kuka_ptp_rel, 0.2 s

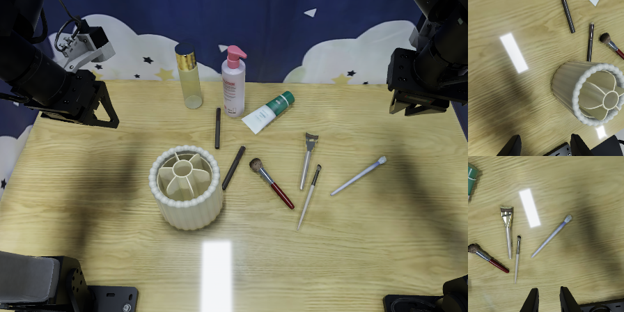R joints 21 87 91 -83 4 33, 278 -216 216, 19 0 -98, -22 -98 -4, 21. L joints 3 80 79 -82 22 21, 253 264 202, 13 -36 -92, -34 -89 30, 47. Camera -73 36 616, 53 2 -85, 3 -100 -1

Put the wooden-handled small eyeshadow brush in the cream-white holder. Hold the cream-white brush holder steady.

R: PTP_REL {A1 3.07, A2 2.99, A3 -1.23, A4 1.68, A5 -0.83, A6 4.86}
L: PTP_REL {A1 -1.71, A2 1.76, A3 -1.93, A4 0.78, A5 2.10, A6 1.92}
L: GRIP(46.3)
